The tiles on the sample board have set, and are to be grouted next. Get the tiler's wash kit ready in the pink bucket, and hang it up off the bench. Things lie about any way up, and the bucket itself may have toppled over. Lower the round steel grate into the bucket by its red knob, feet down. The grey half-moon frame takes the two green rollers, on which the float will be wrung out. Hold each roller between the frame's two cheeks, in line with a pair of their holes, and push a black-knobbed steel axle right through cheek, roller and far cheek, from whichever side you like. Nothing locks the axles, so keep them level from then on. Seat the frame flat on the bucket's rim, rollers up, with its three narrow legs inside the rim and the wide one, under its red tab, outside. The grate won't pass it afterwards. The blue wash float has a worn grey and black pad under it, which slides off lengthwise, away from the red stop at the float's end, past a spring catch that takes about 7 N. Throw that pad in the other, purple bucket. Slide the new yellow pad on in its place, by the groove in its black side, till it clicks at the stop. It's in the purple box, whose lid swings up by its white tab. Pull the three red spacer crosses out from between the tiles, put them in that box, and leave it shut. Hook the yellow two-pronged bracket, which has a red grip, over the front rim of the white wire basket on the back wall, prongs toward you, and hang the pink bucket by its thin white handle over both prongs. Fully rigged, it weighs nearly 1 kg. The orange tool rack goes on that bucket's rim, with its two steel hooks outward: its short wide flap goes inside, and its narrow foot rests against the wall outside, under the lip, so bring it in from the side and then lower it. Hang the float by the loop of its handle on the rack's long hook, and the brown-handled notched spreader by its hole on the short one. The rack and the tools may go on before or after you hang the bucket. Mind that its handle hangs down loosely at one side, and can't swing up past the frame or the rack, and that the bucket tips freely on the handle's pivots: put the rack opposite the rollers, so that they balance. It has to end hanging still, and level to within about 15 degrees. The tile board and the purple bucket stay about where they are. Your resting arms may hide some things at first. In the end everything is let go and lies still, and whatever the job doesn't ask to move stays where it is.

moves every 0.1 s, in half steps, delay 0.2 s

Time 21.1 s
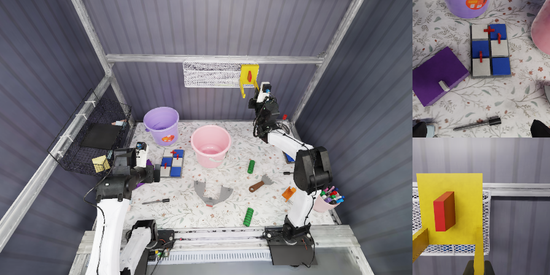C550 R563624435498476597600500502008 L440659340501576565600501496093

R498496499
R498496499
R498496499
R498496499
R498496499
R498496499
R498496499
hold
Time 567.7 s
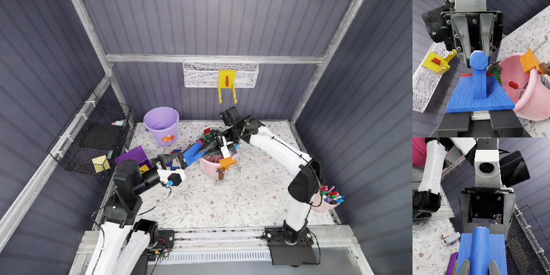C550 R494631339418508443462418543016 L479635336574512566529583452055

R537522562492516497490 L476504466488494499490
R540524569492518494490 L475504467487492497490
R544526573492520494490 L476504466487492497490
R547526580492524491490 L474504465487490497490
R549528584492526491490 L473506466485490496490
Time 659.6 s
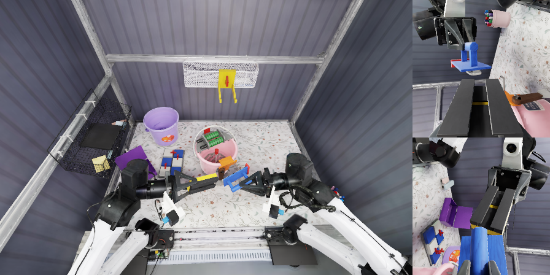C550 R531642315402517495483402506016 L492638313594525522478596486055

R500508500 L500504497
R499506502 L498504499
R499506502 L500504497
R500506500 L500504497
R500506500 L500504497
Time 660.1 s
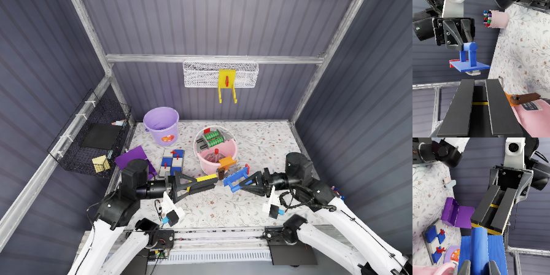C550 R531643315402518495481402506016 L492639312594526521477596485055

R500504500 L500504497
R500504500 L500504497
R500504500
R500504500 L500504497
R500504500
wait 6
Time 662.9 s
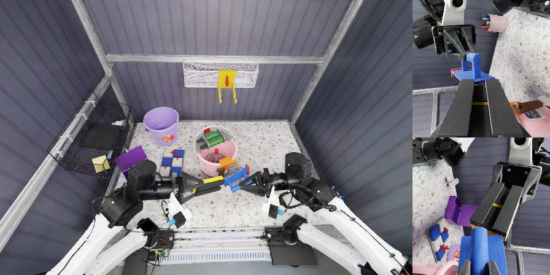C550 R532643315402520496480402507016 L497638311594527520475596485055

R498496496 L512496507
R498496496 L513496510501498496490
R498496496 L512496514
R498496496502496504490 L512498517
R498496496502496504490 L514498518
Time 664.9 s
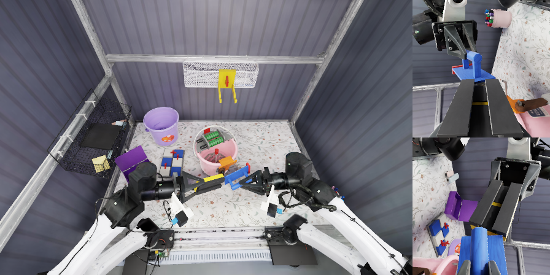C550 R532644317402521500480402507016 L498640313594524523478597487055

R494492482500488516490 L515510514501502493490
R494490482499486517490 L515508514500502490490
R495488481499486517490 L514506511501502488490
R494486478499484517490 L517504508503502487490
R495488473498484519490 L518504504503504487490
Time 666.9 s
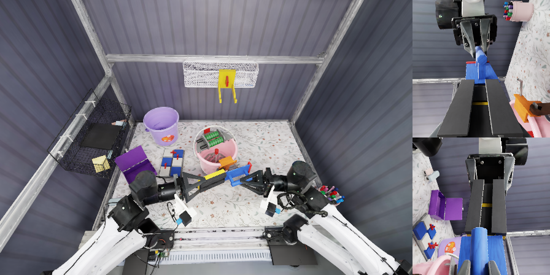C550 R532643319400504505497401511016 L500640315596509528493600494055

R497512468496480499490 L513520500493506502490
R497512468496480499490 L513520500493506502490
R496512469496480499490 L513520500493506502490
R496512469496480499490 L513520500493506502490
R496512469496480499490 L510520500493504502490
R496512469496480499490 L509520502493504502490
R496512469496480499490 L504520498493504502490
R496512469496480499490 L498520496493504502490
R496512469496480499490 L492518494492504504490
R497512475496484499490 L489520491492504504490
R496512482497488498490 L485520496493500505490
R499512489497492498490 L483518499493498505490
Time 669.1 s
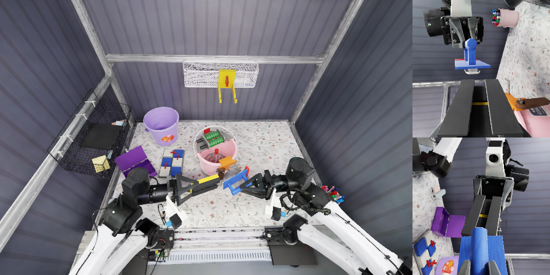C550 R531642312401508489492401506016 L493641312596517524485598489055

R501514521501514483490 L493492499495504509490
R502514520501514483490 L495496496495504509490
R502516520500514484490 L495496496497504508490
R502516520500514487490 L496496499496502505490
R502516520499514489490
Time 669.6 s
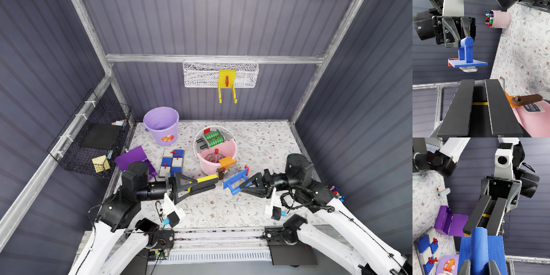C550 R531641312402513488486401504016 L492639312595524522479597486055

R502514520497514490490
R502512520498514493490
R502510520498514493490 L500496503
R502510520498514493490 L500496503
R502510520498514493490
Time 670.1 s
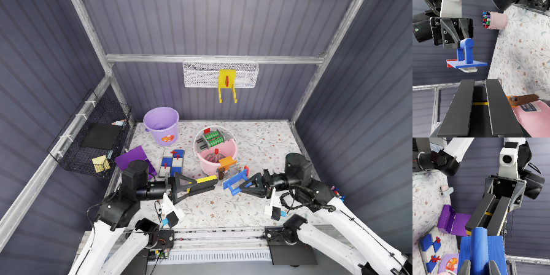C550 R531642312402515489484401503016 L492640312594526521477596485055

R502510520498514493490
R502510520498512493490
R502508517498512493490
R503506512498508496490
R501504511500506497490
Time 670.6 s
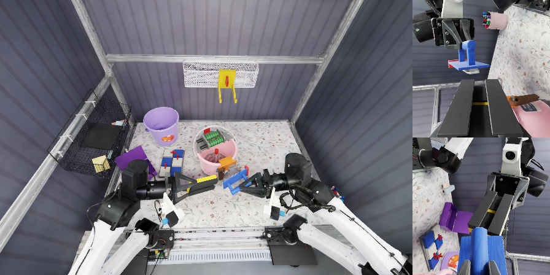C550 R531642313402517491483402504016 L492639312594526521477596485055

R503502510
R503502510
R501502508
R502502507
R502502507
R501502508
R502502507
R502502507
R501502508
R502502507
R501502508 L503498500
R503502510 L506498499502502501490
R503502510 L509498502
R503502510 L511498506
R503502510 L514498508
R503502510 L515496514
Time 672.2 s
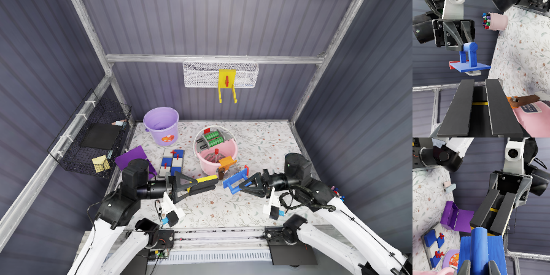C550 R531643313402518492482402505016 L492639312595526519477596485055

R504502508 L515494514
R504500508 L516494515
R504500508 L515494510
R504500508 L512494507
R504500508 L510494503501494498490
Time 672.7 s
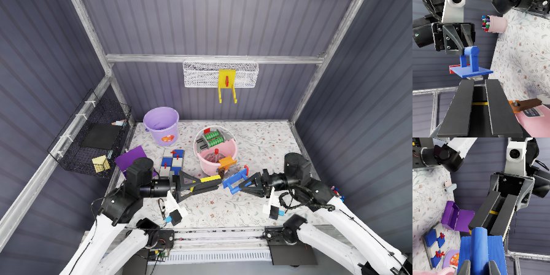C550 R531643313402518492482402505016 L495639312595527517476596485055

R504500508 L510496497
R502500507 L509496495
R501500506 L507494491
R501500506 L506494489
R499500507 L505494491
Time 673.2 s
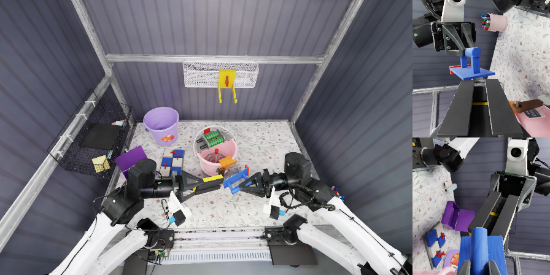C550 R531643314402518491482402505016 L497639312594528520475596484055

R499500507 L505494494
R499500507 L504494495
R499500507 L504494498
R499500507 L504496501
R499500507 L505496504
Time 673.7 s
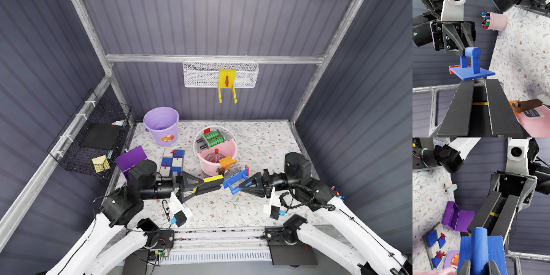C550 R531643313402518491482402505016 L497639312594528521475596484055

R499500507 L506498505
R499500507 L508500503
R501500506 L506502502
R499500504 L504506501
L504510501
L506514499
L504516498
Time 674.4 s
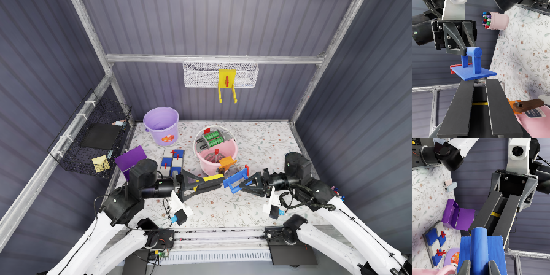C550 R531643314402518493481402505016 L498639313594527521476596484055

L504516498
L502516497
L504514495
L504512495
L505510497
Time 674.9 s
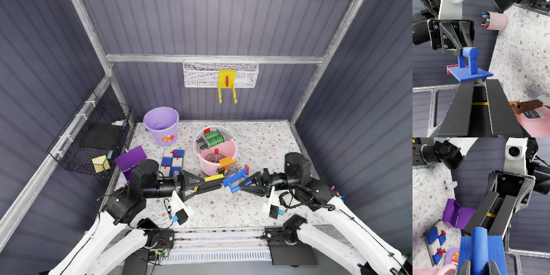C550 R531643314402519493481402505016 L498641314594527520476596484055

R500500500500500503490 L508510499502502497490
R500500500499500504490 L507508501
R500500497498500506490 L509508502504502495490
R501502496498498509490 L507510501503502492490
R499506494495498509490 L506512502505500491490
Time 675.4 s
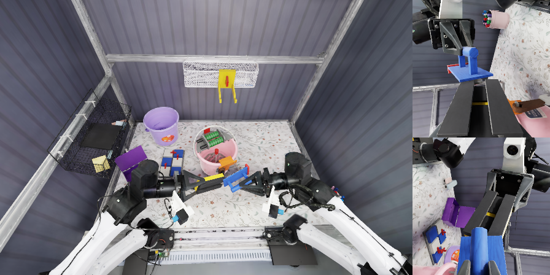C550 R531643315402518495482402506016 L498640314594525521477596485055

R499506494496496512490 L506510502504500488490
R499504492496494512490 L507506501504502488490
R499502492495494513490 L508502499504502488490
R499500489495494513490 L511500496504502488490
R498502486495492513490 L509500495505502487490
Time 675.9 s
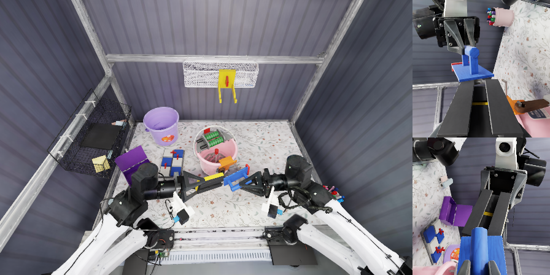C550 R532644316401513497486401508016 L498642315595521523481597487055

R498502486494492511490 L512502494505502487490
R500504487494492511490 L512502494505502487490
R501504486495492509490 L513500493504502488490
R500506484494492508490 L513502493503502490490
R498506483495490506490 L512500491502504491490
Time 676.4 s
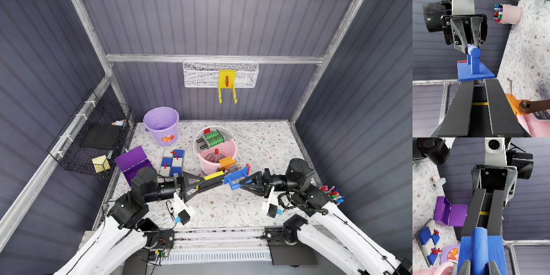C550 R532644317400507498493401510016 L499642316595515526487599489055

R498508483495490503490 L511502493502504494490
R498510483496490502490 L511504493501506496490
R499512482497490500490 L510506490501506496490
R498514480496490499490 L510508490500506497490
R498514480496490499490 L510508490500506497490
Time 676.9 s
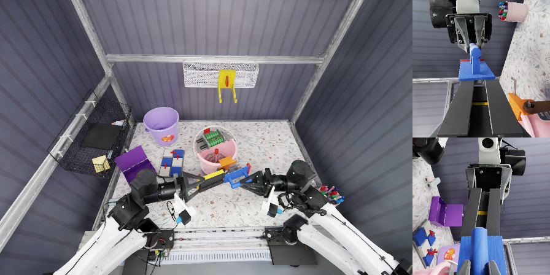C550 R532643317400503499497401510016 L499642316595512528490599490055

R498514480496490499490 L510508490500506497490
R498516480496490499490 L510508490500506497490
R498516480496488499490 L510510490500506497490
R498516480496488499490 L510510490500506497490
R498516480497488498490 L510510490498506499490
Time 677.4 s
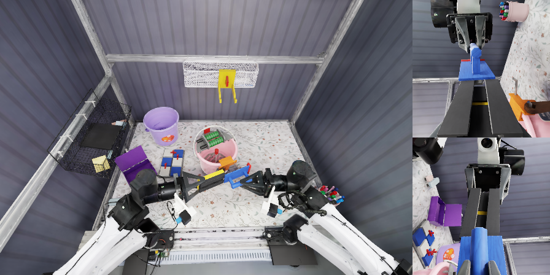C550 R532643317400503499497401510016 L499641316595512528491599491055

R498516480495488496490 L509510492498506499490
R498518480495488496490 L509510492498506499490
R498516480495488496490 L510510490498506499490
R498516480495488496490 L507510491498506499490
R498516480495488496490 L505510491
R498516480495488496490 L500510490498506499490
R498516480495488496490 L497510488498506499490
R496516482495490496490 L492510484498506499490
R498516486495492496490 L490510484
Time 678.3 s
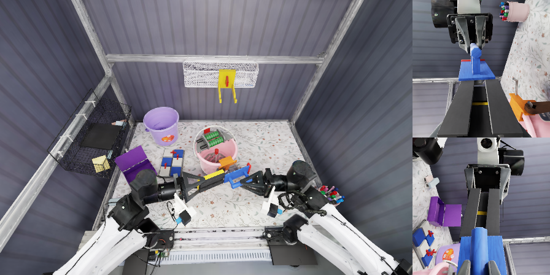C550 R532643317400503498497401510016 L499641315596511527491599491055

R499514492495496496490 L485508486
R500512500 L485510490
R499510504 L485512490498502503490
R501506506501504496490 L486512492498502506490
R499504507502504494490 L486508492497502508490
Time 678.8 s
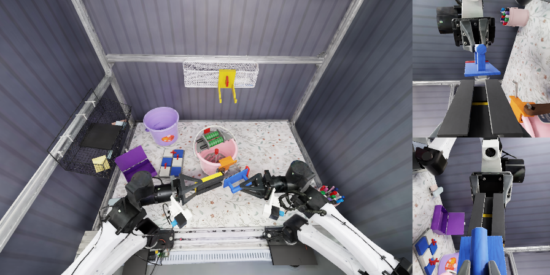C550 R532644314400504492496401511016 L497641313596510525492599491055

R499502507503504492490 L487500490498504509490
R499492507506504492490 L489494491498504509490
R501488506509506492490 L492498494497504510490
R502490507509506492490 L491504495496504512490
R501494508509506489490 L491504495495504513490
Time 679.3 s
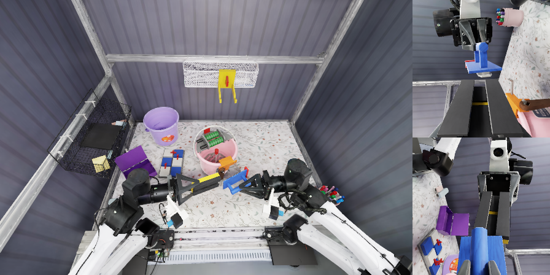C550 R531645314401508490491401511016 L494640313596514524488599490055

R501496511509508489490 L491504495495504513490
R500496513509508489490 L492504494493506512490
R501498511509508489490 L492506494494504511490
R501498511507508491490 L492508494494504511490
R503498512506508492490 L495508491495504509490
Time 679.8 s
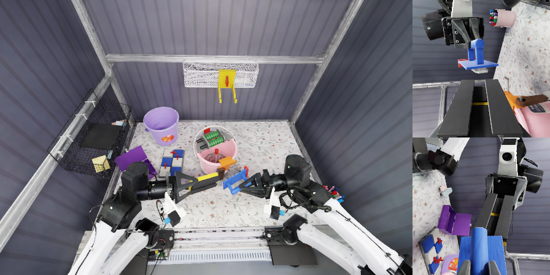C550 R531643313401513489486401507016 L493638313595521523481597487055

R504498511506510492490 L495508493497504508490
R503496510507510495490 L498508493496504505490
R501496511505510497490 L498508496
R501496511504508498490 L499506494
R503494512504508498490 L499504494
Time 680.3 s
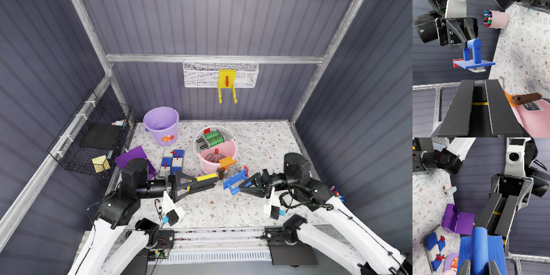C550 R531644313402517489482402506016 L492639313594525521477596485055

R503494512506508499490 L499504494
R503492512506508499490 L500504497
R503492512506508499490 L500502497
R503492512504508501490 L500502497
R503492512504508501490 L500502497
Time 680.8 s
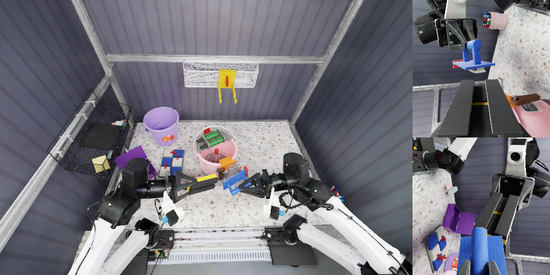C550 R531644313402518489482402506016 L492639312594526520477596485055

R503492512504508501490 L500504497
R501492511504508501490 L500504497
R501492511504508501490 L500504497
R503492512504508501490 L500504497
R503492512504508501490 L500504497
R503492512504508501490 L500504497
R501492511504508501490
R501492511504508501490
R501492511504508501490
R501492511504508501490
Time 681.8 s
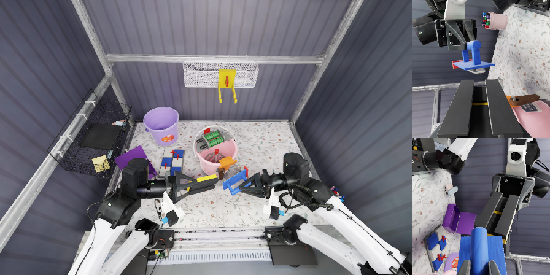C550 R531644313402518489481402506016 L492639312594526520477596485055

R503492510504508501490
R501492508503506500490
R502492507
R502492507
R502492504
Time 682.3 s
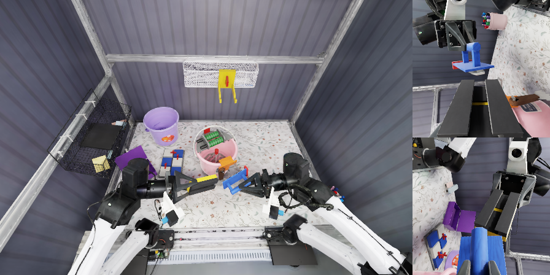C550 R531644314402518491481402506016 L492639312594526520477596485055

R502494504
R502494504
R502494504 L503502500
R502494504 L506500499
R503494505 L509500505
R502494507 L511500509
R502492507 L515498517
R502492507504504501490 L518498522
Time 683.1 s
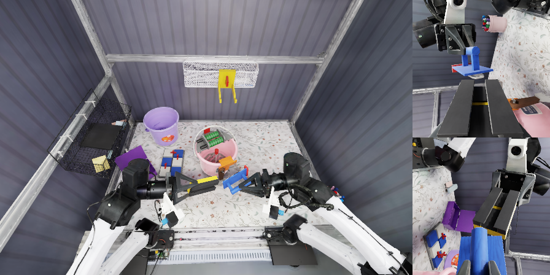C550 R531644314402518491481402505016 L492639311595526518476596486055

R502494507 L519498525
R502496507 L519500528497494500490
R502496507 L518500522498494499490
R502496507 L516498515500494500490
R502494507 L515496507500494500490
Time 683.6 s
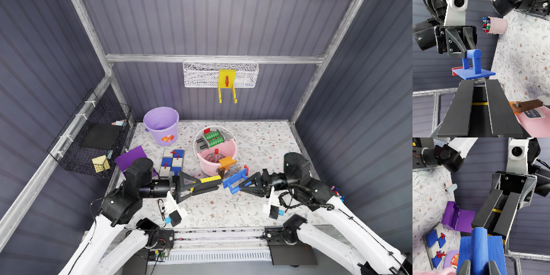C550 R531644314402518491481402505016 L495639312595527517476596485055

R500494503 L514496501
R500492500 L514494498
R500490500505498504490 L511494499
R500490500505498504490 L512496501
R498490499505498504490 L510496503
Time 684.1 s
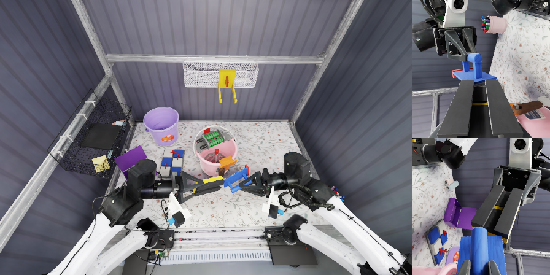C550 R531644315402519493481402506016 L497639311594528518475596485055

R498490499505498504490 L508496506
R498490499505498504490 L508496509
R498490499505498504490 L509496512
R498490499505498504490 L508496516500496497490
R498490499505498504490 L509498517
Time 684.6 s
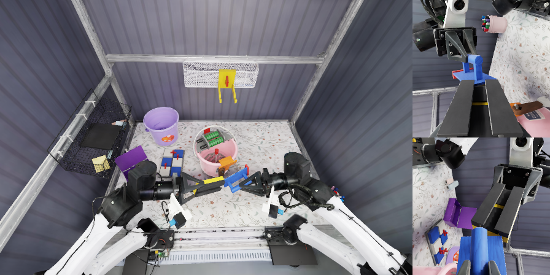C550 R531644315402519494481402506016 L497638310594528519475596485055

R498490499505498504490 L510500520
R498490499505498504490 L510502520
R498490499505498504490 L510504520
R500492497 L511508519
R500492497 L510512516
R499494494 L510516516
R498494493 L509518515
R499492492503494502490 L509520512
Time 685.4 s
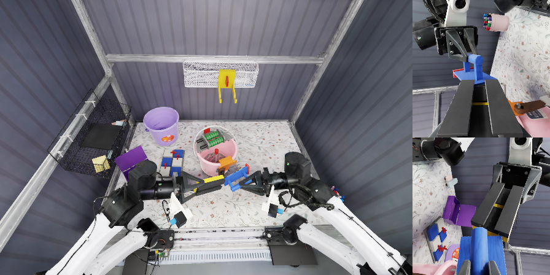C550 R532644316402519496481402505016 L498638312594526520476596486055

R499492489502492504490 L508522509
R497492488502492504490 L508522509
R498492486502492504490 L508522509494502501490
R498492486501492506490 L511520509
R498492486501490506490 L514520508494502501490
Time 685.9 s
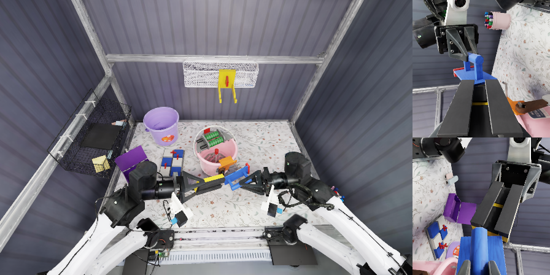C550 R532644317402519497480402506016 L498639312595525521477597487055

R497494485499490507490 L515520510496502499490
R497494485498490509490 L514518511
R496494482499490512490 L513518510495500496490
R495496483497488513490 L511516511498500493490
R494496482496488515490 L511516511499500492490
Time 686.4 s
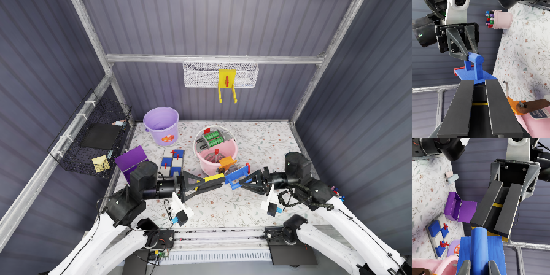C550 R532645318402519499481402507016 L498640313595523522479597488055

R495492481498488516490 L511512511499500492490
R496492479498486516490 L512510507497500490490
R496492476498486516490 L513510505497502490490
R496494476495484516490 L515510504497500490490
R497494475495484516490 L515510504497500490490
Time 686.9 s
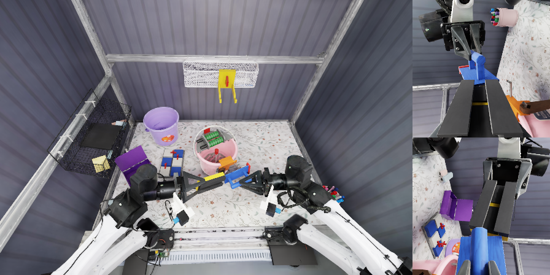C550 R532645318401514501487401508016 L499641314596518523484598491055

R497494475496484515490 L515512504496500492490
R497496472496484512490 L515512504496500492490
R497498472495484509490 L515512504495500493490
R497500472495482509490 L513514503495500496490
R497502472495482506490 L513516503493500499490
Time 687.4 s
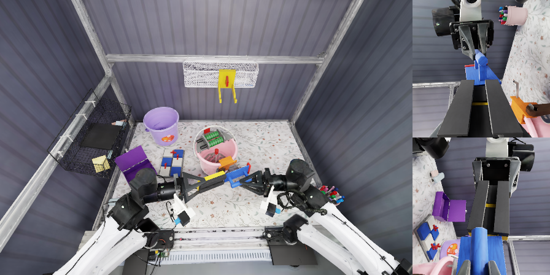C550 R532644319400506502494401510016 L499641315596510525491599493055

R497506472495482503490 L512518504492500501490
R497506472496482502490 L510520503490502503490
R497510472496482499490 L510522503490502503490
R498510470496482499490 L512524501490502503490
R498512470496482499490 L512524501489502504490
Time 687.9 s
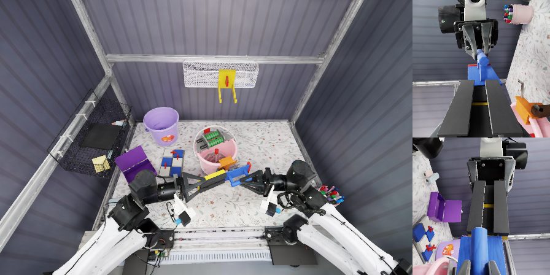C550 R532643319400503502497400509016 L500639315596508526493600495055

R498512470496482499490 L510524503489502504490
R498512470496482499490 L510524503489502504490
R497512472496482499490 L510524503489502504490
R498512470496482499490 L510524503489502504490
R498512470496482499490 L510524503489502504490
R497512472496482499490 L510524503489502504490
R497512472496482499490 L510524503489502504490
R498512470496482499490 L508524503489502504490
R498512470496482499490 L505524504491500505490
R497512472496482499490 L500524500491502505490
R497512472496482499490 L496524499491502505490
R497512472496484499490 L491524495491502505490
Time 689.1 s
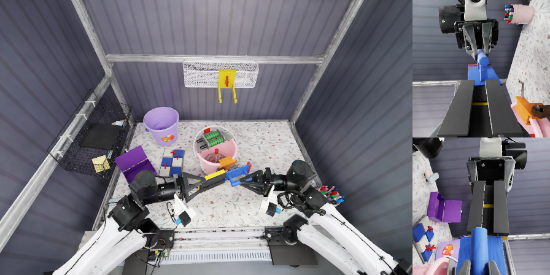C550 R532643319400503501497400509016 L500639315596508526493600495056

R497512478494486498490 L488524496491500505490
R496512482494490498490 L484522498491498505490
R499514489495494496490 L481518498492496507490
R498514493495496496490 L481512498495498506490
R498514499495498493490 L484506495496500505490
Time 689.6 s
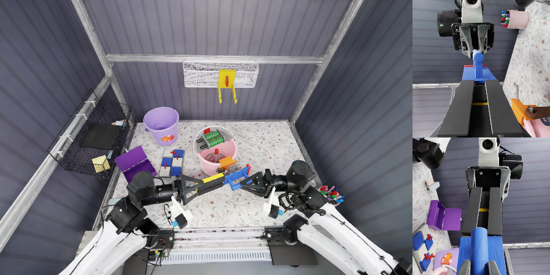C550 R532643316400502495497400508016 L498641313597510524492599492056

R498514499495500491490 L487496495498502506490
R497512500496500489490 L488488493498502506490
R497510500495500486490 L489480494499504507490
R497514500497502485490 L490484500498504509490
R498518503495502483490 L493490502497504510490
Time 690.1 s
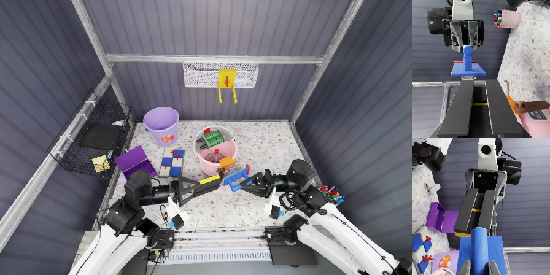C550 R532642315400503492496400505016 L495643312596515524488599489055

R499520502495502483490 L492492501494504511490
R498522506495504481490 L491492498494504511490
R499522504495504481490 L491490498497502510490
R499522504496504482490 L494492498497504510490
R500524503495504483490 L494494498495504509490
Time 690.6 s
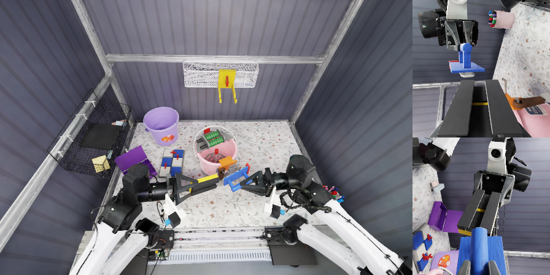C550 R531640314401510491490400502016 L493640312595521522481597487055

R500524503494504485490 L494494501497502508490
R500524503493504487490 L494496501496502505490
R500522503491504488490 L498496499
R500520503493504489490 L499496502
R500520503492504491490 L500496500
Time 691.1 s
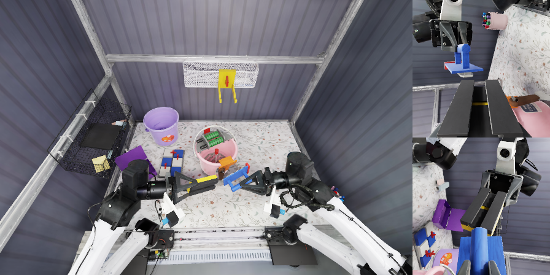C550 R531640314401514492486401500016 L492640312595526520477596485056

R500518503492504491490 L500494503
R500518503492504491490 L500494503
R500516503493504492490 L500492503
R500516503492504494490 L500492503
R500516503492504494490 L500492503
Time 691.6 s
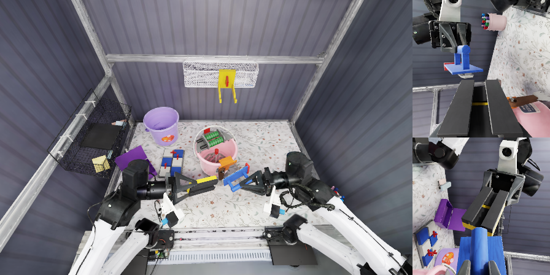C550 R531641314401515492485401500016 L492640312595526519477596485056

R500516503492504494490 L500492503
R500516503492504494490 L500492503
R500516503492504494490 L500492503
R500516503492504494490 L502494504
R502516501492504494490 L500496503
R500514500492502494490
R500510500494502495490
R500508500
